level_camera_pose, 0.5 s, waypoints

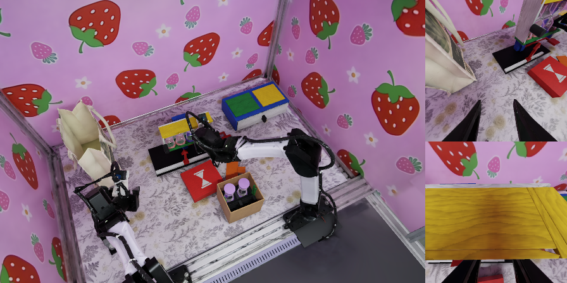R -52 934 661, -34 50 80, 92 1 38, 44. L -303 939 421, 7 57 82, 100 0 -9, 52. Camera 1096, 0 83 56, 100 1 0
R487733415466550580592501538044 L424735355507557582600500491052

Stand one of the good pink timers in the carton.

R486736420465550580592502539044
